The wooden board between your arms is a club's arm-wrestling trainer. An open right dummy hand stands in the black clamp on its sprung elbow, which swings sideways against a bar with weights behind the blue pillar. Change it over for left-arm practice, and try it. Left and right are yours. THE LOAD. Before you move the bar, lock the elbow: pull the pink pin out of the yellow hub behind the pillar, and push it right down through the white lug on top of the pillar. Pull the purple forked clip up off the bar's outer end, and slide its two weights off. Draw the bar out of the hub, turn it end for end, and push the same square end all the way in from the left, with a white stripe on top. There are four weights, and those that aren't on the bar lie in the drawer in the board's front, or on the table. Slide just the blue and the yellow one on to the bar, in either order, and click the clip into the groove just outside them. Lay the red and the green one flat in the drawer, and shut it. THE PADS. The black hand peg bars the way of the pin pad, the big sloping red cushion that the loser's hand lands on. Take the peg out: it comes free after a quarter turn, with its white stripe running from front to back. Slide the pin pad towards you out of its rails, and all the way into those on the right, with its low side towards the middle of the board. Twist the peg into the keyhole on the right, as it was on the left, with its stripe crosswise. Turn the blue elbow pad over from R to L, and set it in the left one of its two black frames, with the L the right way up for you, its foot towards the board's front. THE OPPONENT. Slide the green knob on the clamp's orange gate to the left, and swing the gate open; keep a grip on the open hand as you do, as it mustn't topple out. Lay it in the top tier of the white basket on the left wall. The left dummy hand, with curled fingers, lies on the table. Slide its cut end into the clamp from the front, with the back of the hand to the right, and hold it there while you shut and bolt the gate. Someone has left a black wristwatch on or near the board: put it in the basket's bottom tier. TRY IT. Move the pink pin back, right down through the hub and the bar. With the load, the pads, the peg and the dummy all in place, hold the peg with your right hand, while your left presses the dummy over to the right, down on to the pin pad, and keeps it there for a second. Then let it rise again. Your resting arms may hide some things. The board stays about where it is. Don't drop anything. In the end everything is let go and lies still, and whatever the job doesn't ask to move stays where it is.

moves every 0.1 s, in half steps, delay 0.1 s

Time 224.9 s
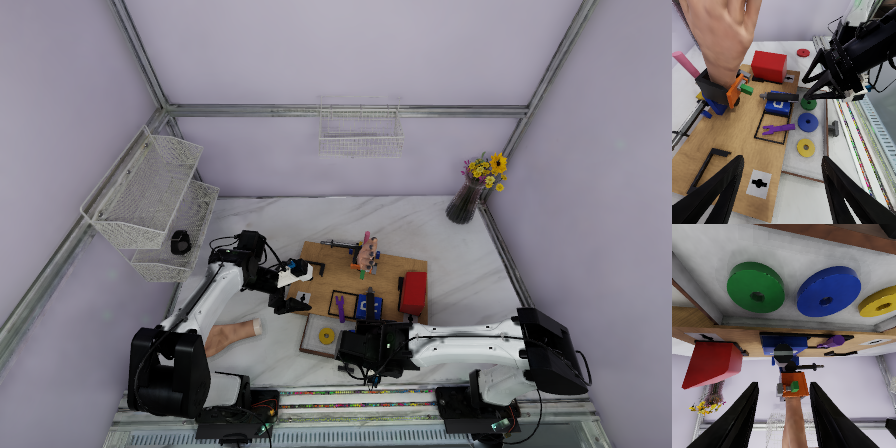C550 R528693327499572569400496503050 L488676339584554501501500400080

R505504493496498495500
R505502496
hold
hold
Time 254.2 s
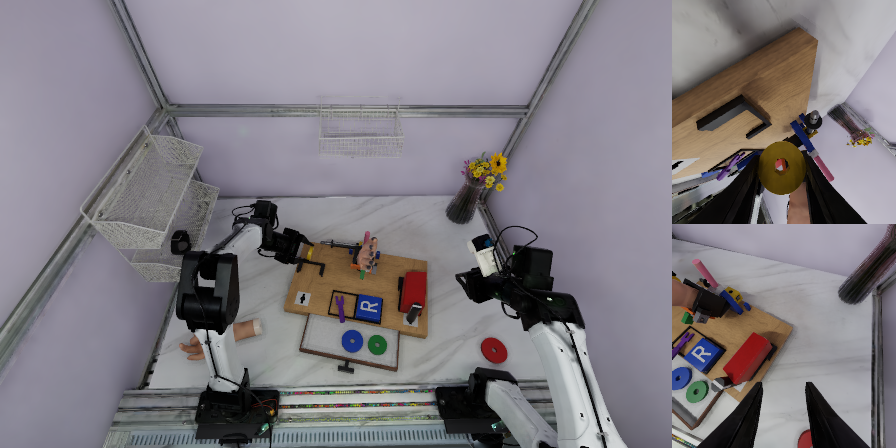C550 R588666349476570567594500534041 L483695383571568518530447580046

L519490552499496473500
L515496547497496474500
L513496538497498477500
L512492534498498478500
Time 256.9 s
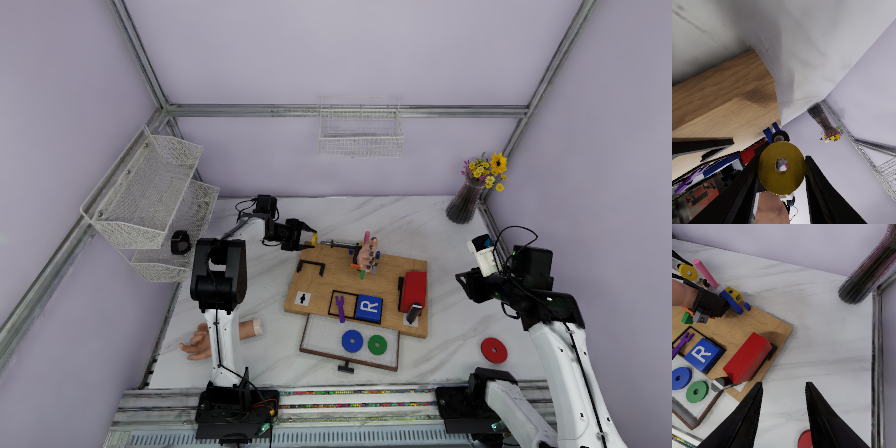C550 R588666349476570567594500534041 L486696398581555521514447583046

L505528506
L504528505
L506532501
L509532495494498502500
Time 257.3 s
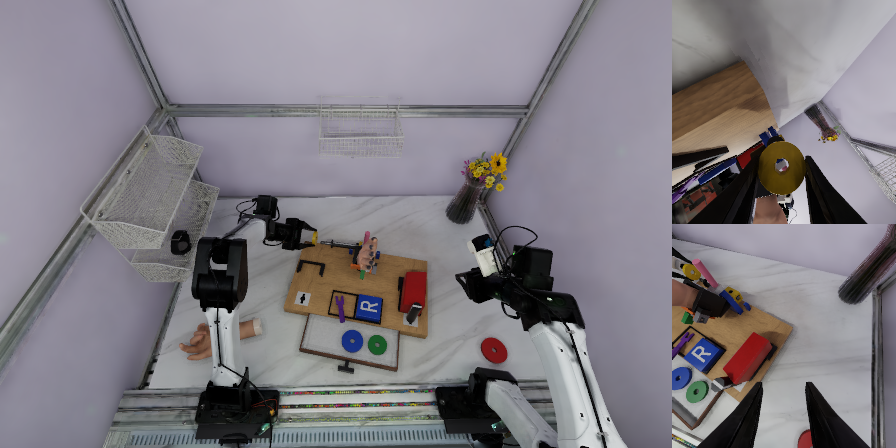C550 R588666349476570567594500534041 L486698400581553524512445582046

L512528493494498502500
L514526491
L510526490
L505526491495498504500
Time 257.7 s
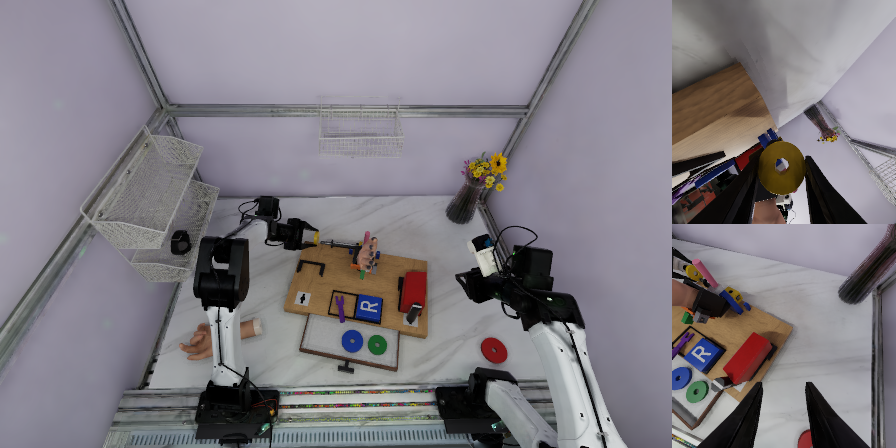C550 R588666349476570567594500534041 L488699401582553524512445583046

L502526490495498504500
L501526489495500504500
L501524489495500504500
L501522492495500504500
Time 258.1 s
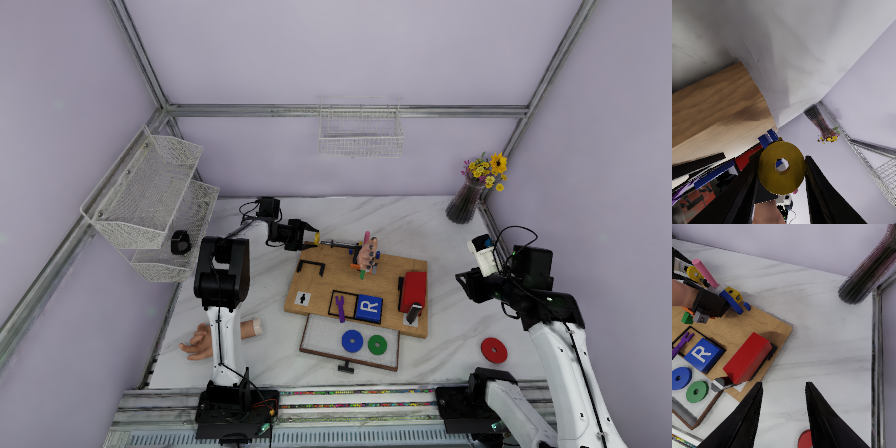C550 R588666349476570567594500534041 L488699400582553524511445583046

L499516496
L499510498
L499506498
hold
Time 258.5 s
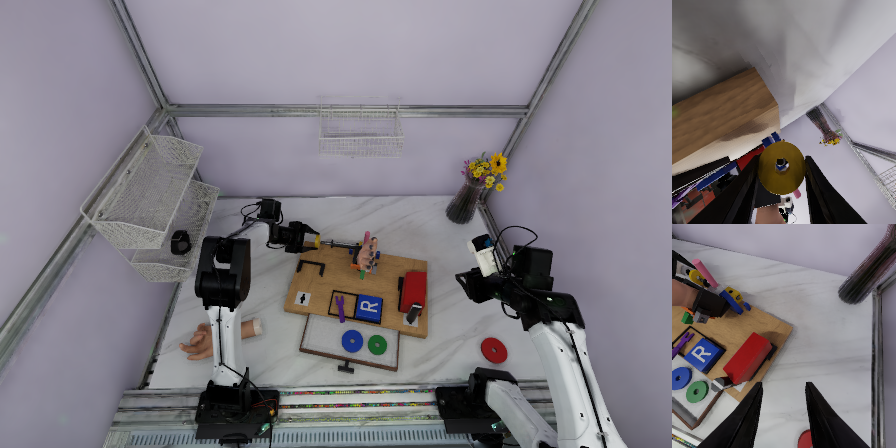C550 R588666349476570567594500534041 L488702400581554523512447584046

hold
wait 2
L503498500
L506498501
L510498500
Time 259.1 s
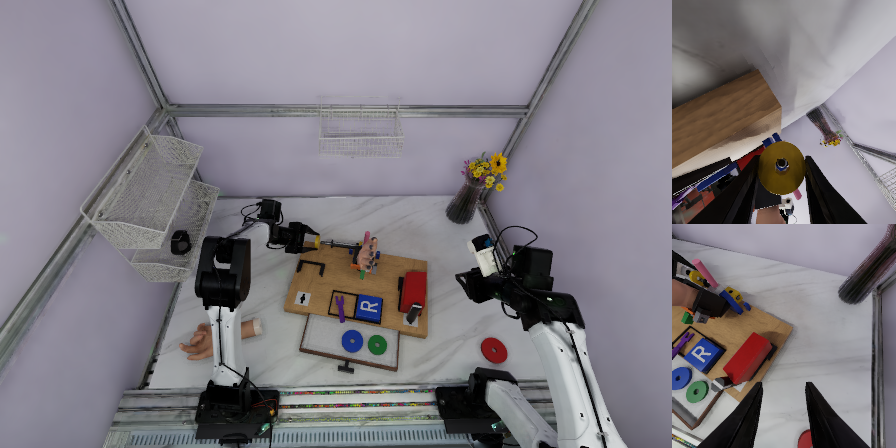C550 R588666349476570567594500534041 L488702399581554523512447584046

L510498500
L510498500
L508498501
L508496501
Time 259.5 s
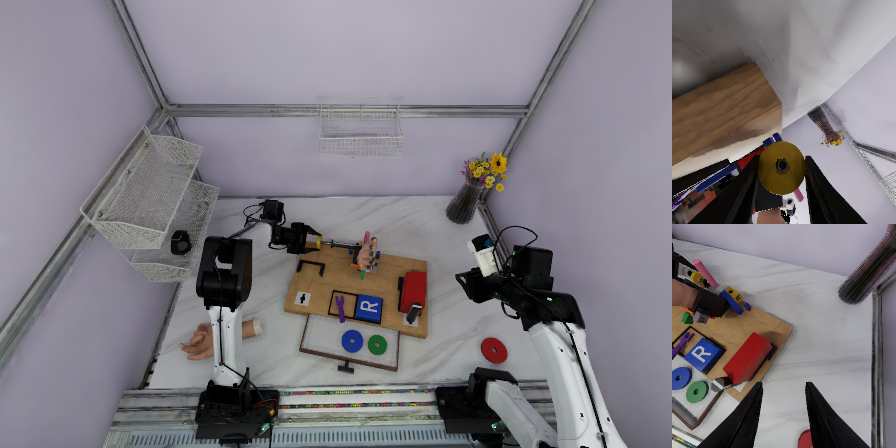C550 R588666349476570567594500534041 L490702399581555522513447584046

L508494501
L506496501
L504496499
L504496499
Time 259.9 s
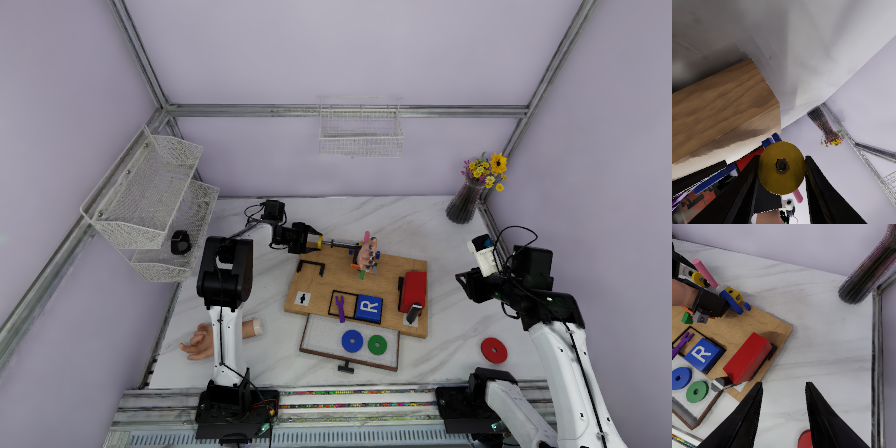C550 R588666349476570567594500534041 L491702399581554523512447584046

L503496497
L502496499
L502496499
L502496499
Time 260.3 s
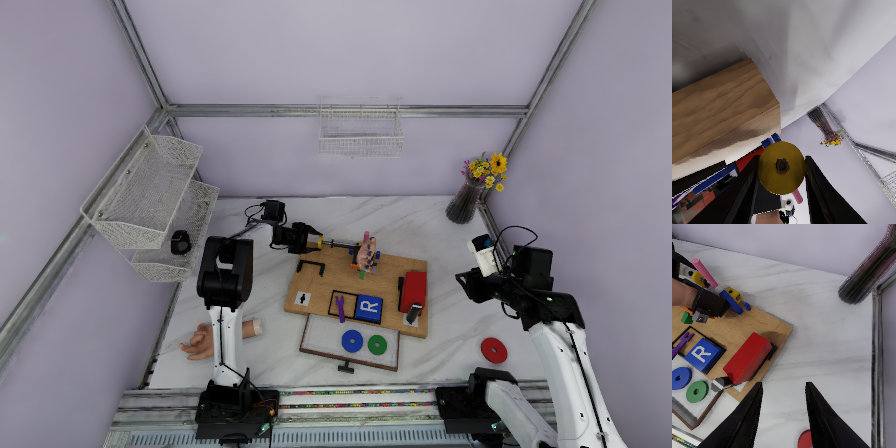C550 R588666349476570567594500534041 L491702399581554523512447584046

L502496499
L502496499
L502496499
L502496499
L502496499
L502496499
L513496497
L522496495
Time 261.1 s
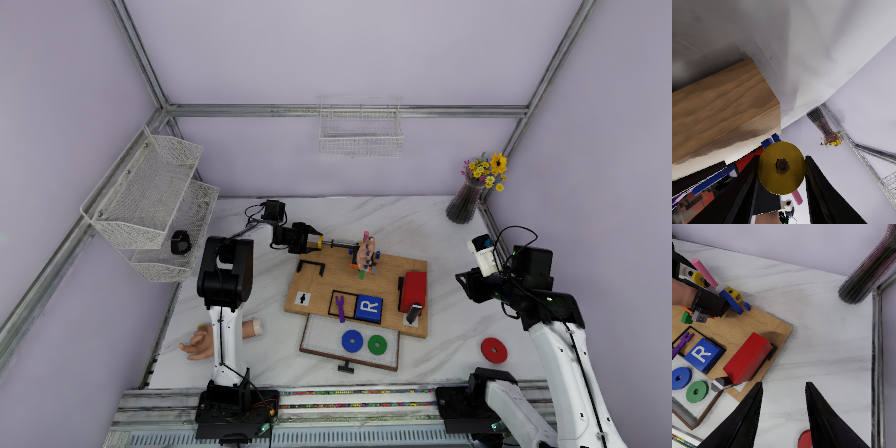C550 R588666349476570567594500534041 L491702399581554523512447584046

L520496496
L517496496
L512498498
L508498501
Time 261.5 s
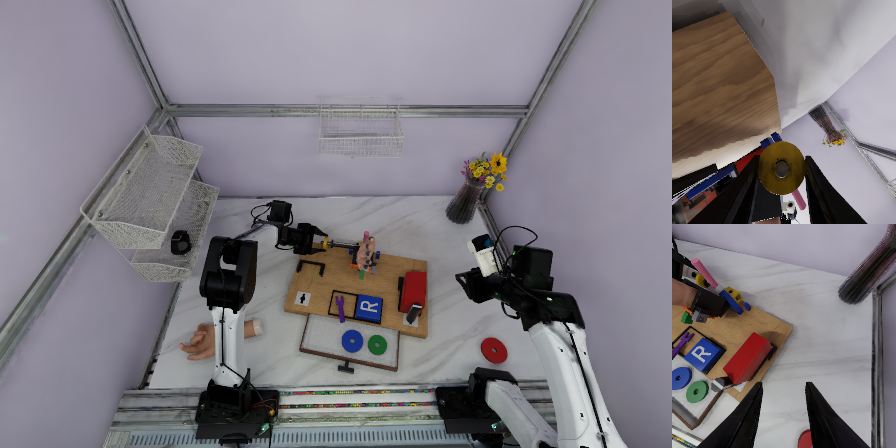C550 R588666349476570567594500533041 L496702398581554522513446583046

L503498500
L503498500
L504498502
L508498501
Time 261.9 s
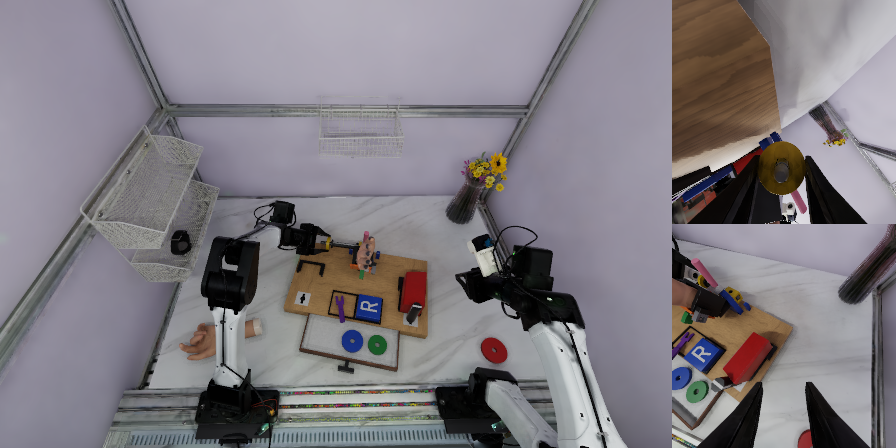C550 R588666349476570567594500533041 L498702398581554522513447584046

L508498501
hold
hold
hold
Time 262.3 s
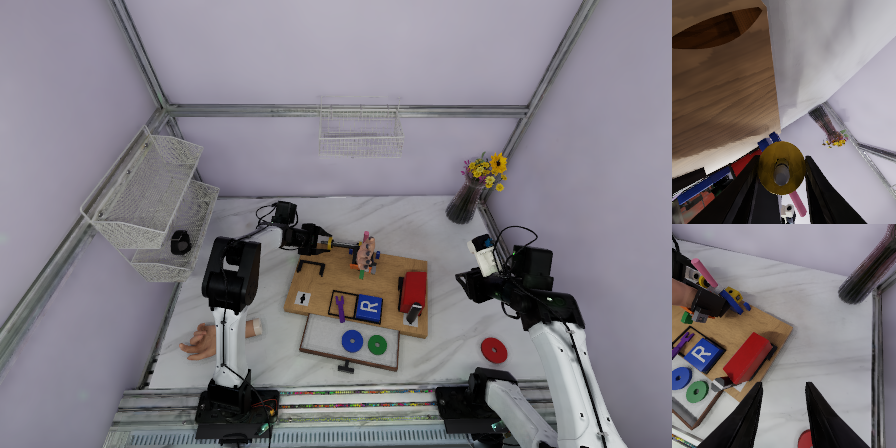C550 R588666349476570567594500534041 L499702398581555522512447584046

hold
L500498500500498500514
L500498500500500500514
L498498501500500500510
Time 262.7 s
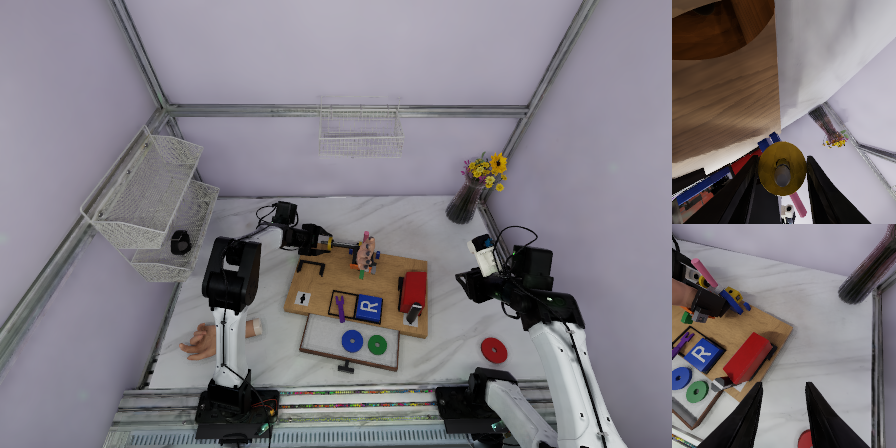C550 R588666349476570567594500534041 L499702397580555522512447584054

L495494504
L495494504
L495494504
L476478496
L457462488
L449444466506504501500
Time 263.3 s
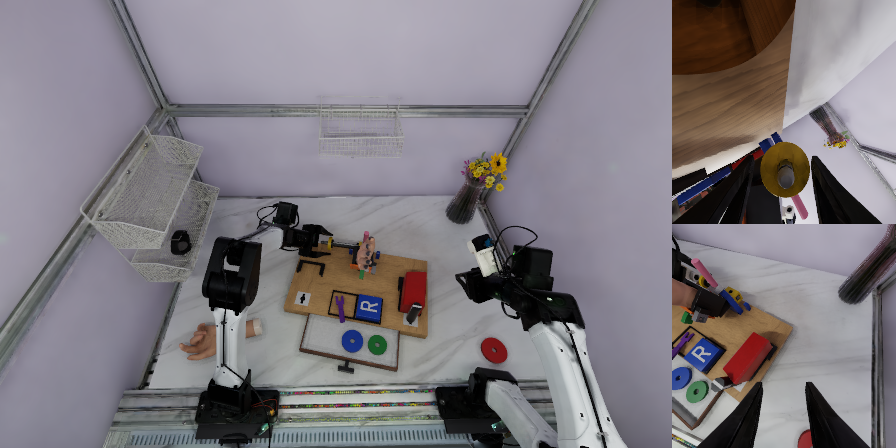C550 R588666349476570567594500533041 L500702397580555522513448585059

L444436447509506505500
L470456422514514511500
L496480406517520517500
L506502412517520517500
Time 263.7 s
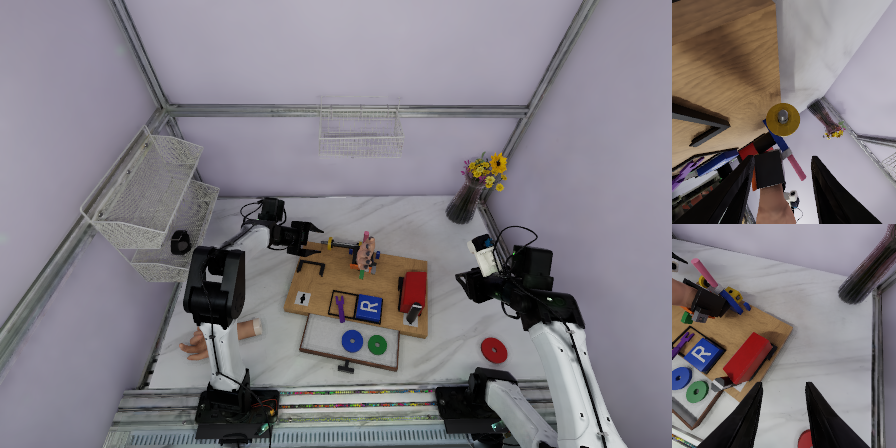C550 R588666349476570567594500533041 L492691390579556525515443581059

L512514416519522523500
L511514419524522527500
L505512437523518525500
L507510435527520527505
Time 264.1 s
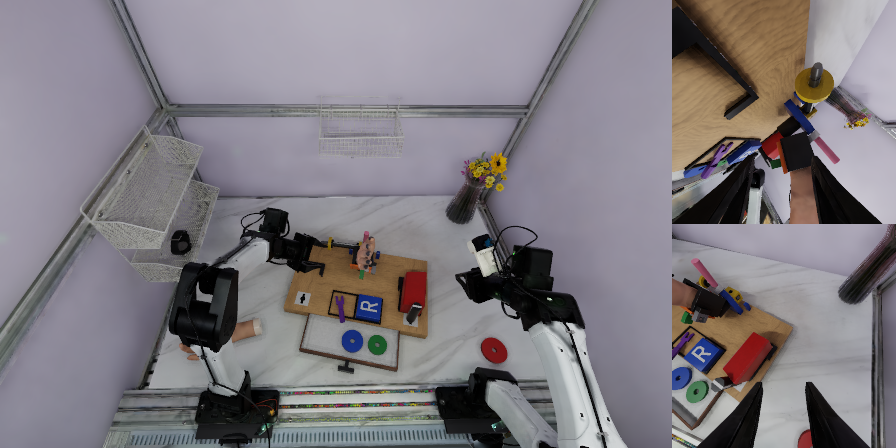C550 R588666349476570567594500533041 L495690375577560521529438573059

L505512434531520529505
L504518448523516525500
L504516448527518527500
L504516448531520529500
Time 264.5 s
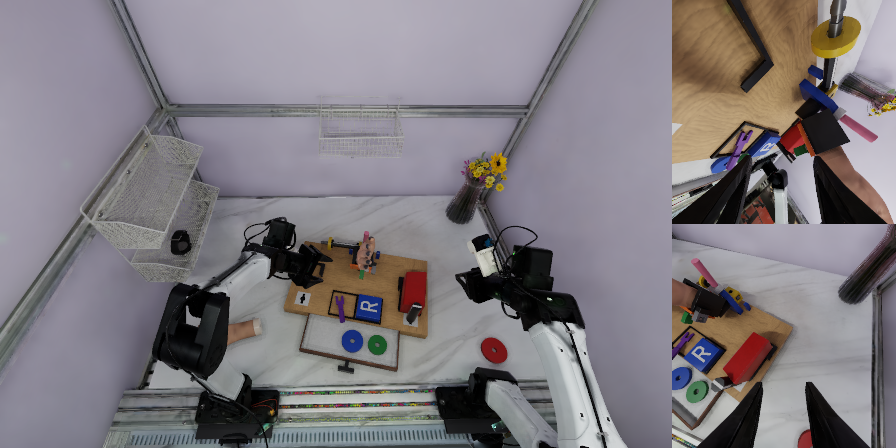C550 R588666349476570567594500533041 L497689364573565521541434562063

L506522431535522533500
L512516429538524534500
L509516438539524535500
L506518447539522535500
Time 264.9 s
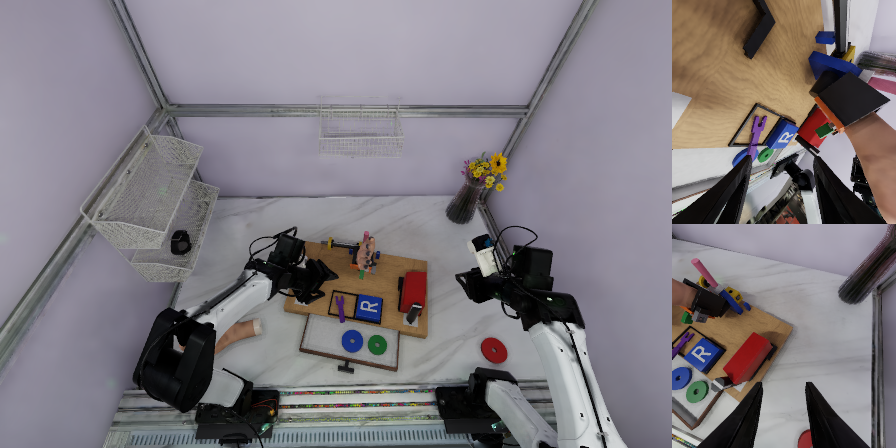C550 R588666349476570567594500533041 L500689352567571522556432546063

L504522451540522537506
L504524451540522537506
L503524456540522537500
L503524462540520537500
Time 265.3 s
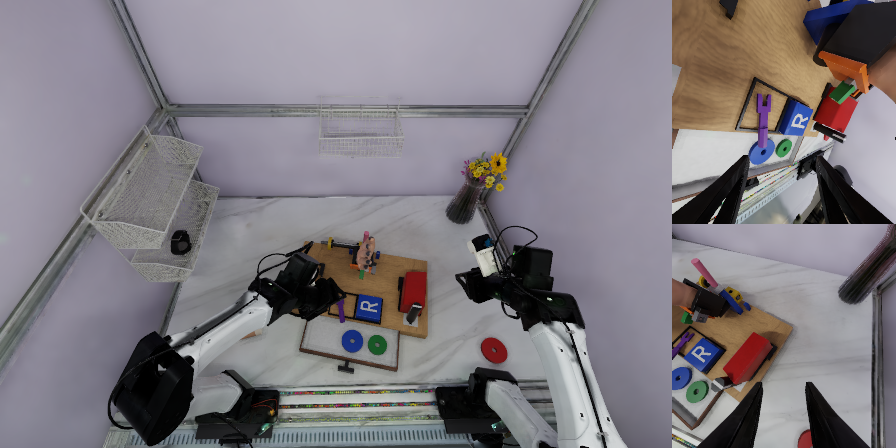C550 R588666349476570567594500533041 L504690338560576526573435521069

L502526468542520538500
L500528469542518538500
L501528473543518537500
L500526477543518537500
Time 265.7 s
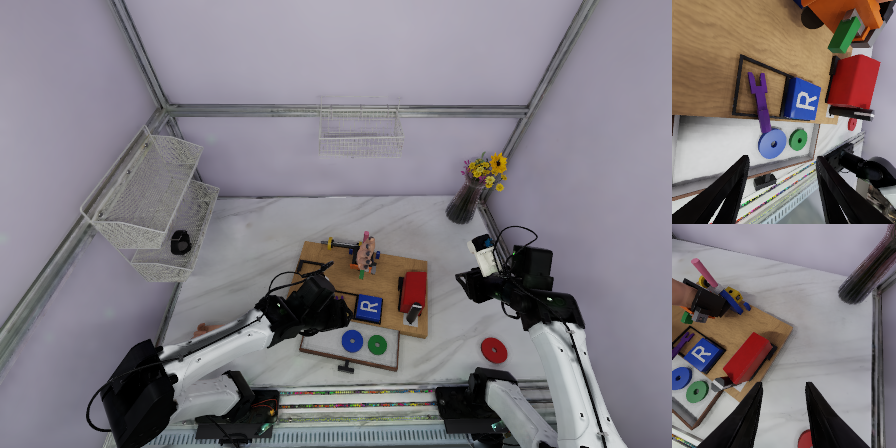C550 R588666349476570567594500533041 L507693328553579531584445498069

L502524483545518536505
L503522487546518535505
L505524491546518535505
L503526495546516535500
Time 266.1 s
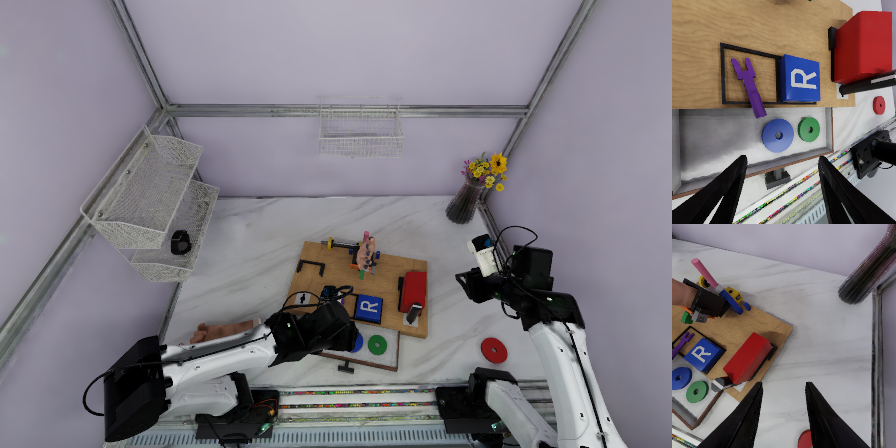C550 R588666349476570567594500533041 L510696321546580538589460477074

L499522508535510528500
L497524513534508526500
L500522513533508525500
L502526509533510525500
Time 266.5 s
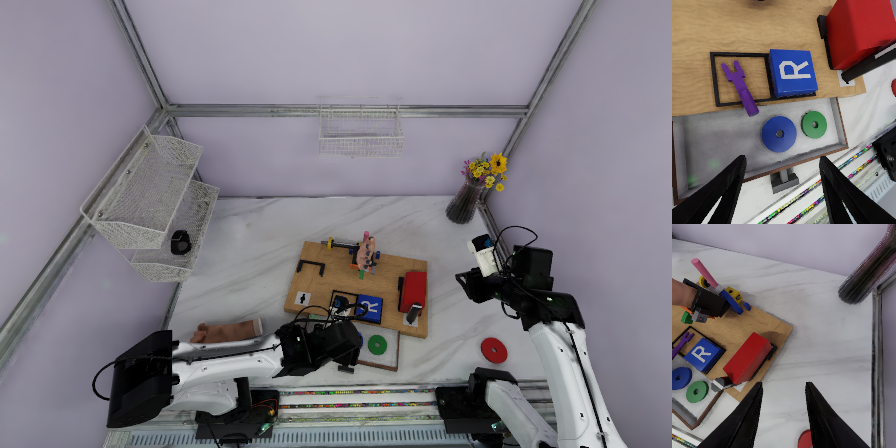C550 R588666349476570567594500533041 L512698318541579545590475464075

L499522511525508521500
L495518517525506518500
L498518517525506518500
L500524513525508521500
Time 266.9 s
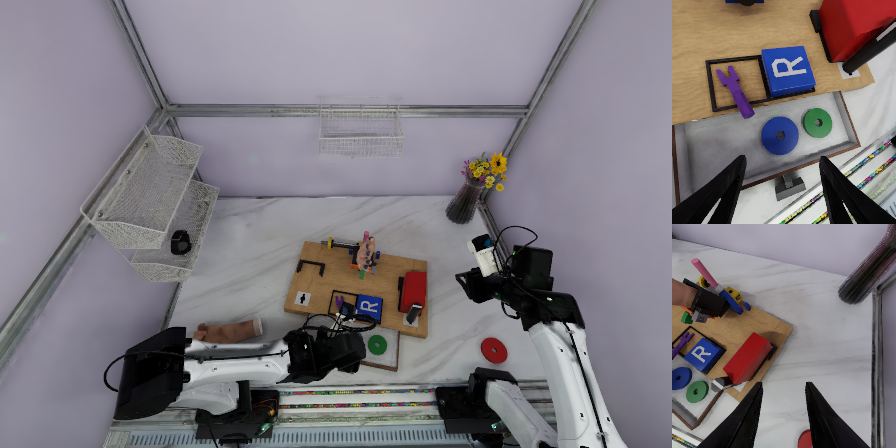C550 R588666349476570567594500533041 L513700317538577550589485456075

L502526512525508521500
L499520514522506518500
L496514514519504513500
L494510515515500509500
